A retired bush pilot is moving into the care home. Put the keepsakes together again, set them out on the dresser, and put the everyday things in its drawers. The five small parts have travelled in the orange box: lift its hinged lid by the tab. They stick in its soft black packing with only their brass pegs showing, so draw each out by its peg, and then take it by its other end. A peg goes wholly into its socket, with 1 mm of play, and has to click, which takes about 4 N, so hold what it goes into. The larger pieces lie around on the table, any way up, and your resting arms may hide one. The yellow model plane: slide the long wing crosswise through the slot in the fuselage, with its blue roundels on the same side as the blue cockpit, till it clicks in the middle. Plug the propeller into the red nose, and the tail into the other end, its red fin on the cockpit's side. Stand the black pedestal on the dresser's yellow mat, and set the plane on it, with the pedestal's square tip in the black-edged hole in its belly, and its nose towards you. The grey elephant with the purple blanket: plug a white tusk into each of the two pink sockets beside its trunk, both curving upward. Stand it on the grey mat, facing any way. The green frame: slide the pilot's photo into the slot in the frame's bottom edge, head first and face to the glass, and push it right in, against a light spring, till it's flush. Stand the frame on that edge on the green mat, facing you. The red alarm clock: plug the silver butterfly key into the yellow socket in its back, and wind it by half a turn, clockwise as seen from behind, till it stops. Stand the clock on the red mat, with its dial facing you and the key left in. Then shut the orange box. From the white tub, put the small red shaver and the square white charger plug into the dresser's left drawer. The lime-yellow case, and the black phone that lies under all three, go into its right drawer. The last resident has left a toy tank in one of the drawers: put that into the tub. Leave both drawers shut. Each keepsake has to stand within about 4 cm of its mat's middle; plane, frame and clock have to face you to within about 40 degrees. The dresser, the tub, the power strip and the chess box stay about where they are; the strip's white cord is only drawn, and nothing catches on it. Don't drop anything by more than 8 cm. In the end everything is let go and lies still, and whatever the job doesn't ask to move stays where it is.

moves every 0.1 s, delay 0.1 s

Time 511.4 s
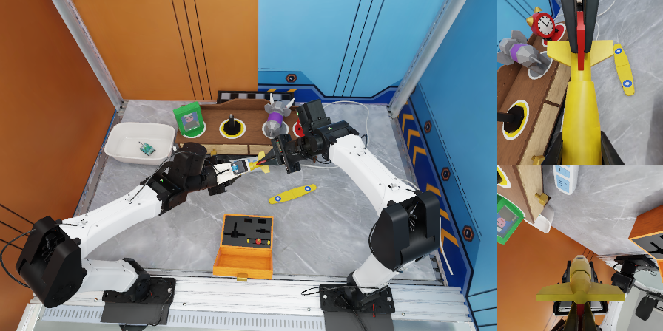C557 R502670359420560505529545415005 L487680359567554551525548416031

R489497490499495503497 L512480501506504494490
R489497490499495503497 L512479501505504493490
R489497490499495503497 L512479501505504493490
R489497490499495503497 L512479501506504494490
R489497490499495503497 L512480501506504494490
R489497490499495503497 L512480501506504494490
R490498491499496503497 L512481501505503494490
R491498492499496503497 L511482501505503494490
R494499495499498502524 L508486501504503496490
R498499498500499501524 L506491501502502497490
R499500499500500500517 L503496500501501499490
R504501503 L499502500499500501490
R507499502 L499502500
R510496502 L499503500
R519489501 L499503500
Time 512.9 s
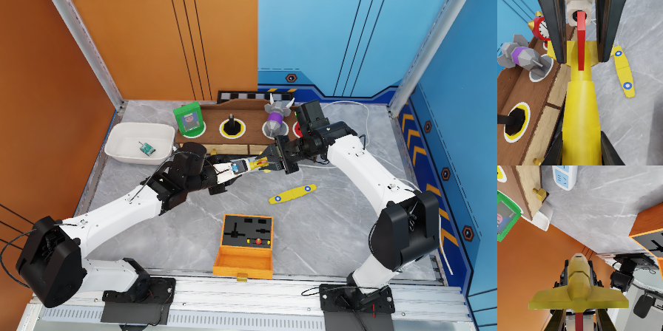C557 R501669358420560504530545416027 L487679359568553551525548416031

R528481500 L499503500
R526478500 L498507499497500501490
R519480497 L497511498495500502490
R510488494 L492526496488500504490
R506494494 L486540495482499506490
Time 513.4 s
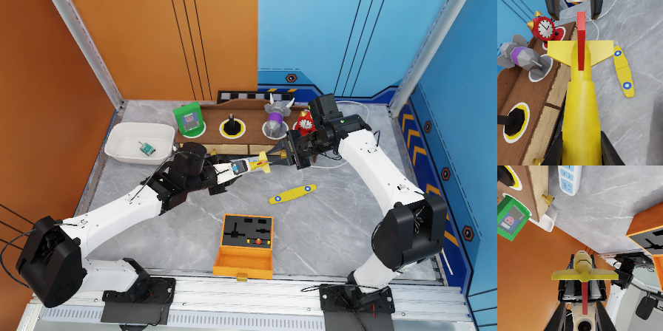C557 R508665359420560505529545416027 L487680359568553550524547415031

R505495497 L487537496483499505490
R504494499 L486539493480499505490
R504494500 L485540490478500504490
R504494500 L486537490480500504490
R504493501 L485539489478500504490
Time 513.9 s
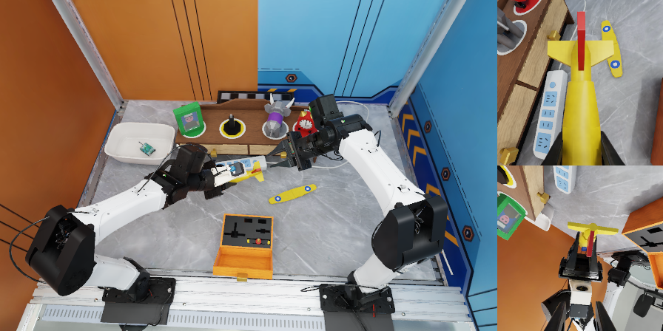C557 R509665357420560504530544415027 L482694358563567539523532408031

R503493501 L486539487477500504490
R503493501 L487534488479500503490
R503493501 L487533487480500503490
R503494501 L489529487483501502490
R503494501 L490527488484501502490
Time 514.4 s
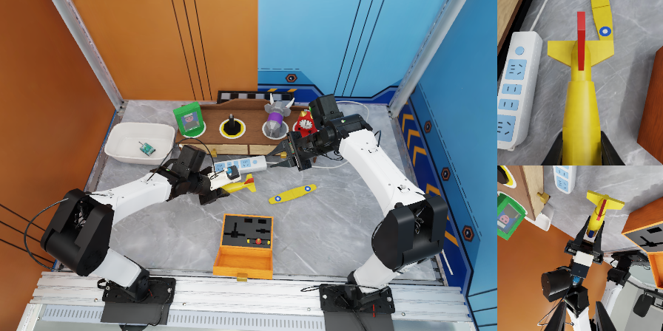C557 R509665357420560503530544415027 L476707356558578525523514404031

R503495501 L493521489487501501490
R503495500 L495518490490501501490
R503495501 L498515492493501500490
R503495501 L498516492493501500490
R502495501 L498516493494501499490
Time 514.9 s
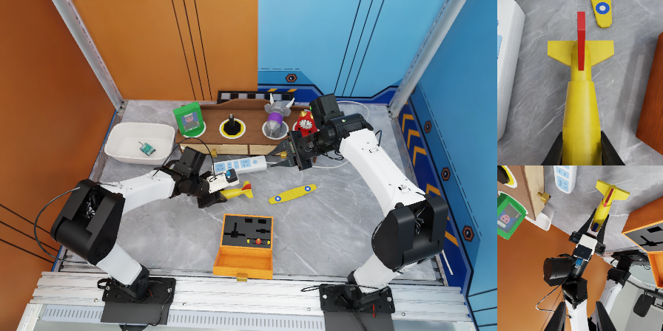C557 R509665357420560504530544415027 L474714355556581516523504403031

R502496500 L497515493494501499490
R502496500 L497516492495501500490
R502496500 L497514490495501500490
R502496500 L497515490495501500490
R502496500 L497515490495501500490
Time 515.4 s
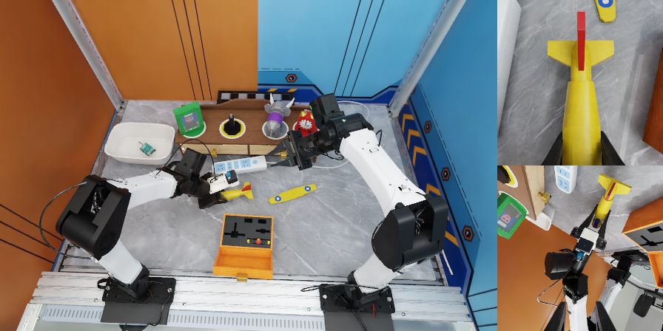C557 R509664357420560504530545416027 L474718355556581516523503403031

R502496501 L497513490495501500490
R502497501 L497512490494501500490
L497509490494501500490
L497508490495500500490
L497507491495500500490
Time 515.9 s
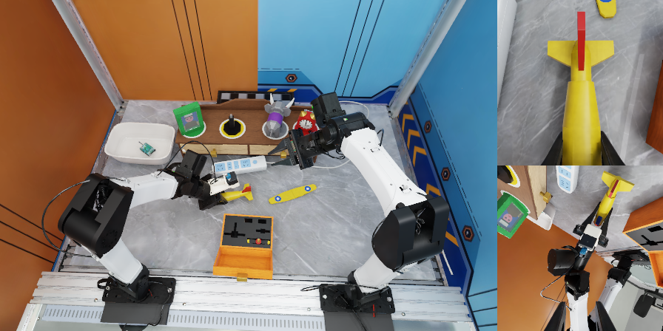C557 R510664358420560504529545416027 L474719355556582515523503403031

L497507491495500500490
L497507490494500500490
L497507490494500500490
L497508490494500500490
L497507490494500500490
L497508490494500500490
L497507490494500500490
L497507490494500500490
L497508490494500500490
L497508490494500500490
L497507490494500500490
L497507490494500500490
L497507490494500500490
L497508490494500500490
L497508490494500500490
L497507490495500500490
L497507491495500500490
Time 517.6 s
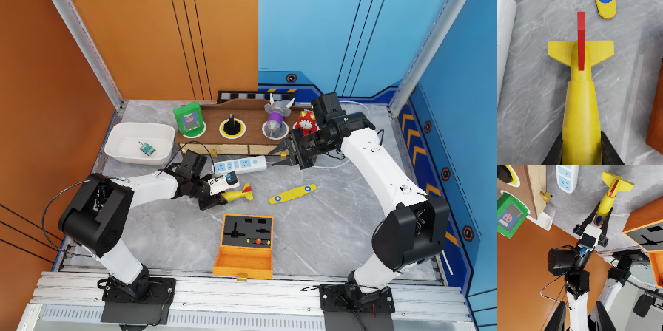C557 R510664358420560504530545416027 L474719355556581515522502403031

L497507491495500501490
L497506492495500500490
L497506492495500500490
L497507492495500500490
L497508492496500501490
L497511492496500501490
L497514492496500501490
L497514492496500501490
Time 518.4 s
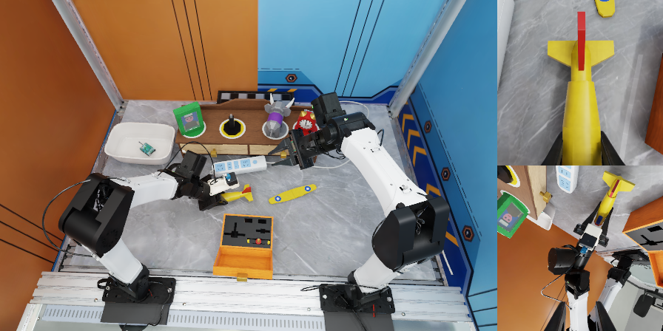C557 R510664358420560504530545416027 L474720355556581514522502403031

L497514493496500501490
L498513494496500500490
L498513494497500500490
L498514493497500500490
L498514493497500500490
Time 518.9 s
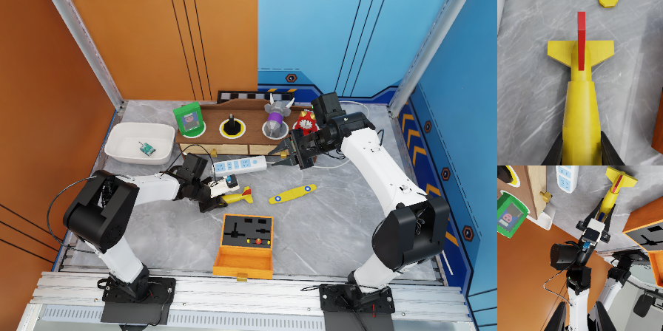C557 R510664358420560504530545416027 L474724354556582514522501403031

L498513495497500500490
L500500500500500500490
L500500500
hold
hold
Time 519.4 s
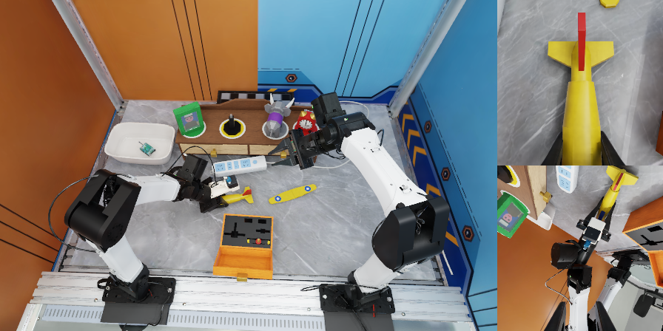C557 R510664358420560504530545416027 L474724355557581515522502403031

hold
L499501499497500501490
L499501499496500501490
L499501499495500502490
L499502497495500501524
L498503495495500501524
L497504495496500501522
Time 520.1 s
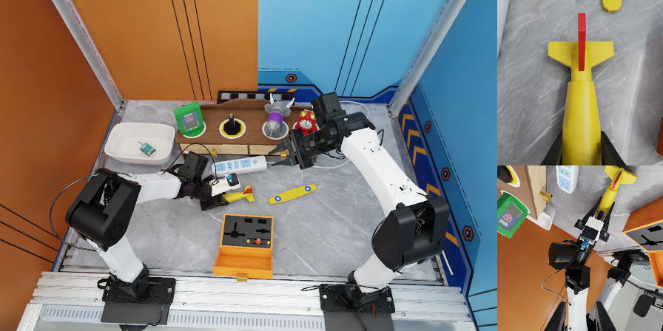C557 R510663358420560504530545416027 L475723356557581514522501403042

L497505494496500501500
L497505494496500501500
L496505494496500501500
L492498492496500501500
L487492491496500501500
L479479489496500501500
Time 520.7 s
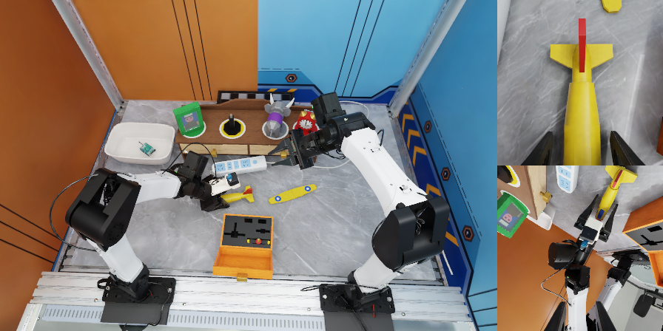C557 R510663358420560504530545416027 L474723356556582513522500403054

L474466488497500501500
L480458485497502502500
L487456481495504504500
L508458472492507509500
L522459465489508514500
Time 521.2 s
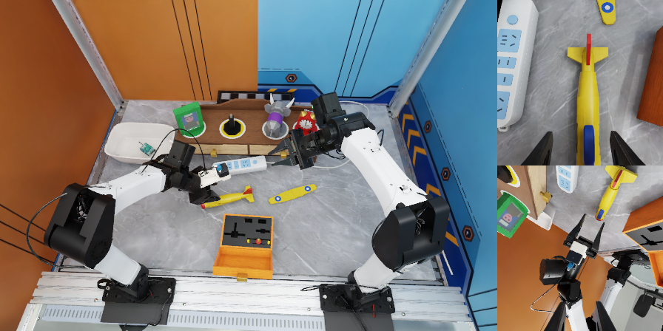C557 R510663358420560504530545416027 L468708357556581516523503403054

L534462455488509519500
L533465450488508523500
L521481450488504525500
L511495453488501527500
L503505456489500528500
